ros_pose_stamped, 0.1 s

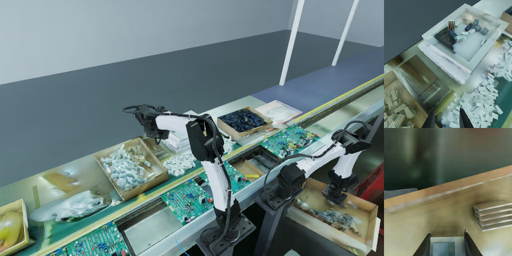R -98 -553 -222, 1 -34 -94, -100 -5 1, 36. L 498 154 187, 54 -52 -67, -70 -72 0, 27. Camera -310 550 824, 67 -48 -56, -58 -82 0
right_pose: {position: {x: -0.0975, y: -0.5526, z: -0.2225}, orientation: {x: 0.714, y: -0.679, z: 0.120, w: 0.120}}
right_gripper: {position: 0.0357}
left_pose: {position: {x: 0.4981, y: 0.1544, z: 0.1870}, orientation: {x: 0.846, y: -0.343, z: 0.379, w: 0.153}}
left_gripper: {position: 0.0273}

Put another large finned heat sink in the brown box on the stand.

right_pose: {position: {x: -0.0966, y: -0.5508, z: -0.2236}, orientation: {x: 0.713, y: -0.681, z: 0.119, w: 0.117}}
right_gripper: {position: 0.0296}
left_pose: {position: {x: 0.4981, y: 0.1545, z: 0.1871}, orientation: {x: 0.846, y: -0.343, z: 0.379, w: 0.153}}
left_gripper: {position: 0.0272}
